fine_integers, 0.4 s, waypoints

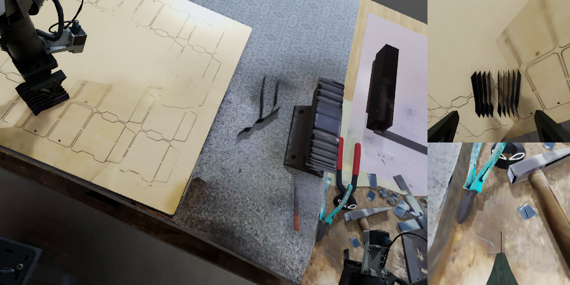R 191 -432 11, 56 4 -83, 10 -99 2, 1. L 359 345 90, 5 -1 -100, -59 -81 -3, 91. Camera 1 -7 726, 47 -6 -88, 25 -95 20
19146,-43194,1077,-29930,-1609,-9218,144,35906,34507,9019,-29765,9644,-841,9089

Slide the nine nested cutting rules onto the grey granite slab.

18489,-42340,231,-29662,-1247,-9094,0,35839,35070,7253,-29748,9450,-723,9148
